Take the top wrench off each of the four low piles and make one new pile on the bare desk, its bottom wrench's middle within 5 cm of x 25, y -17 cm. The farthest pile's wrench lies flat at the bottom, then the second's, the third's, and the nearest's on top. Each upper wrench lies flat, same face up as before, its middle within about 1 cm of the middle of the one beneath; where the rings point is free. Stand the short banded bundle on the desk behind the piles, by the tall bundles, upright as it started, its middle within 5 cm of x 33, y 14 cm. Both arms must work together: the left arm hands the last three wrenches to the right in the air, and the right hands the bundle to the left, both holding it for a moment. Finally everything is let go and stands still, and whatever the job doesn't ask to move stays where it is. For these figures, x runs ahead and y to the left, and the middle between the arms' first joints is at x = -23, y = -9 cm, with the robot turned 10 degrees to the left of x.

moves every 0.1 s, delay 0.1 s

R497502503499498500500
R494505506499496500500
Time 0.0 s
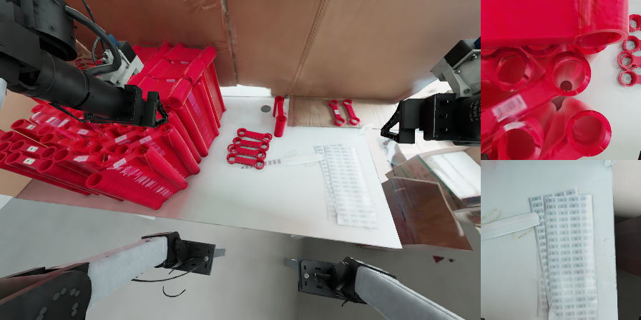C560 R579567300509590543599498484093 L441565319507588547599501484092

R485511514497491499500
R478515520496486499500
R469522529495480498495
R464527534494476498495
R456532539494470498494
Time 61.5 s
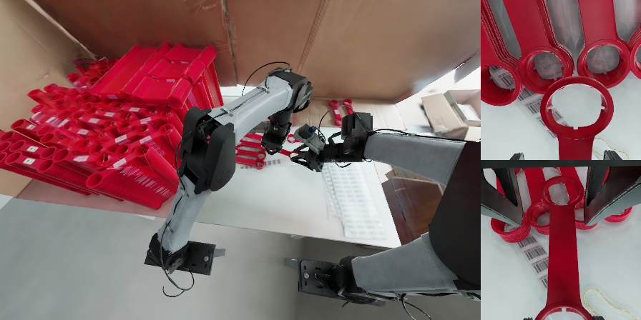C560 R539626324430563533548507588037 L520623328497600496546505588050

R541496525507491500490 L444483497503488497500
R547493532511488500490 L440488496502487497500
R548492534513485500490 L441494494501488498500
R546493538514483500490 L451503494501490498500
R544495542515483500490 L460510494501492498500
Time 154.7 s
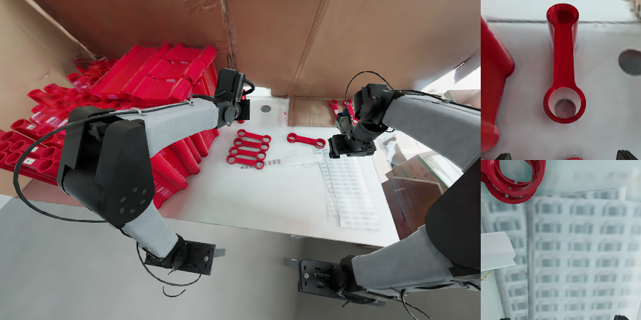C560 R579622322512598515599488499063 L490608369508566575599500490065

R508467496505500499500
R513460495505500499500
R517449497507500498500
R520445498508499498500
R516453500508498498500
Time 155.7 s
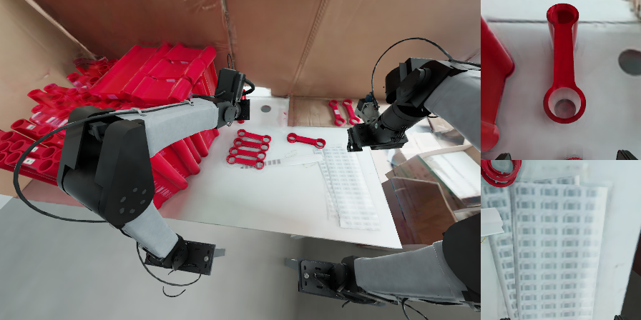C560 R585608317512598514599488498063 L490608369508566575599500490065

R503480502506498499500
R503480502506499499500
R503480502506499499500
R503480502506499499500
R503481502506499499500
R503481502506499499500
R503481502506499499500
R503481502506499499500
R503481502506499499500
R502483502505499499500
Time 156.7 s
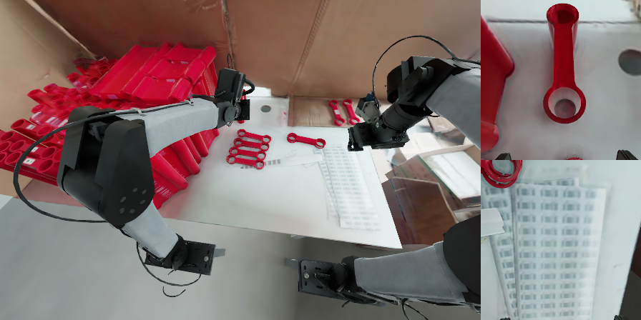C560 R585607318512598515599488498063 L490608369508566575599500490065

R501489501503499499500
R500496500
hold
hold
hold
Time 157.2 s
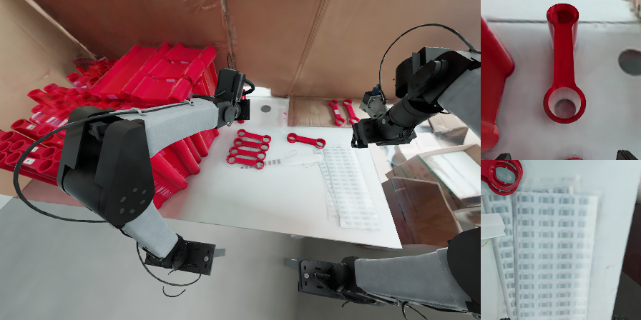C560 R585603318513597519599487498063 L490608369508566575599500490065

hold
hold
hold
hold
hold
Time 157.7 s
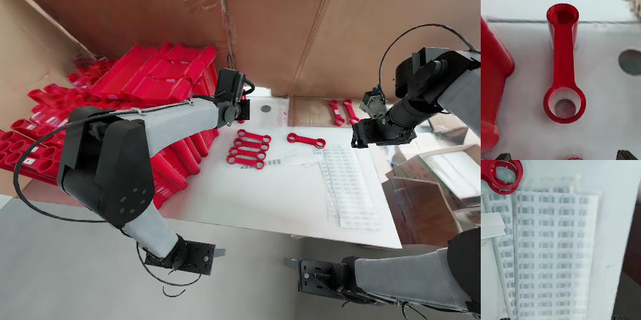C560 R585603318513597519599487498063 L490608369508566575599500490065

hold
hold
hold
hold
hold
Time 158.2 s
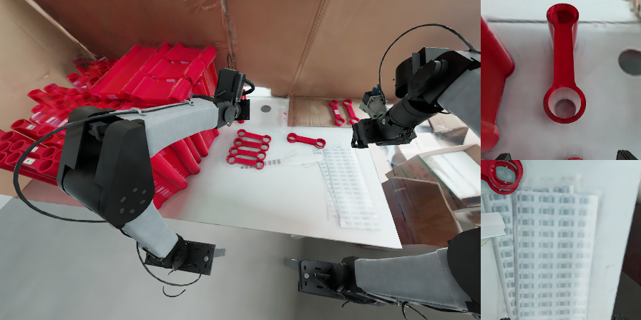C560 R585603318513597519599487498063 L490608369508566575599500490065

done
